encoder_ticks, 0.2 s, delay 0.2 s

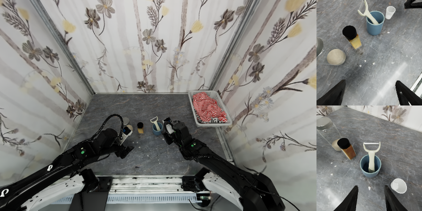R joints 35 61 31 -6 -1 0, 268 -114 149, 65 47 -59, 58 -81 -1, 43. L joints -45 51 38 -35 1 -1, 189 117 153, 46 -47 -76, -71 -70 1, 88. Camera -58 -59 804, 63 -1 -77, -1 -100 1
2443,2737,2400,1979,2039,2045,43,1541,2633,2476,1646,2058,2031,88

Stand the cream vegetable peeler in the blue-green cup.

2443,2727,2403,1964,2039,2045,44,1541,2633,2476,1646,2058,2031,88
